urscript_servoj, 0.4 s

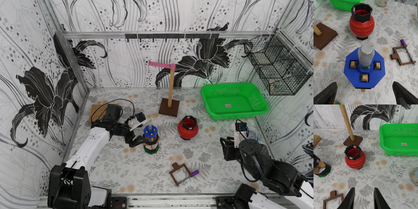R joints 45 33 51 -53 27 26, 191 -218 271, 84 19 -50, 16 -98 -11, 31. L joints -11 78 57 -41 46 49, 278 137 184, 21 -75 -63, -95 -30 4, 84. Camera -143 68 919, 63 0 -78, -1 -100 0
servoj([0.7922, 0.5698, 0.8864, -0.9255, 0.4789, 0.4569]) # right
rq_move(168) # right
servoj([-0.1837, 1.3532, 0.9924, -0.7161, 0.8086, 0.8474]) # left
rq_move(20) # left

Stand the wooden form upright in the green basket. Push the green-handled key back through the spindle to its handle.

servoj([0.9041, 0.6265, 0.7791, -0.6366, 0.5089, 0.4132]) # right
rq_move(166) # right
servoj([-0.0583, 1.2731, 1.0244, -0.8213, 0.8694, 0.9261]) # left
rq_move(19) # left
